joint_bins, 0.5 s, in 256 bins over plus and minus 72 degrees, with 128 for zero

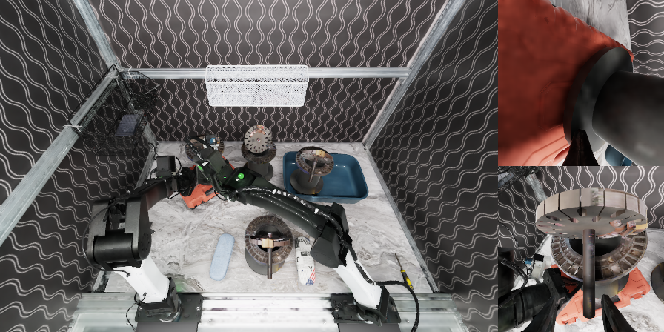R joints 59 135 133 -30 26 30, 396 207 250, 77 43 -47, 36 -90 -24, 44. L joints 6 102 59 -8 27 -58, 443 276 86, 60 -38 -70, 56 -42 71, 1. Camera -55 57 800, 63 0 -78, 0 -100 0

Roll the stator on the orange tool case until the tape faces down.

128 128 127 129 128 128 120 128 128 128 128 128 128 2
